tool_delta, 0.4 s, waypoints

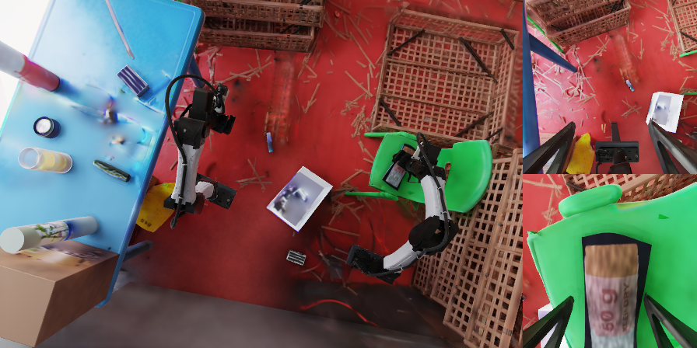R 640 1265 139, 10 96 26, 84 6 -54, 92. L -147 980 276, 21 88 42, 90 -1 -43, 92. Camera 1558, 0 100 7, 100 0 0

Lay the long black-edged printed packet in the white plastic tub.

R489506508501497501500 L500500500
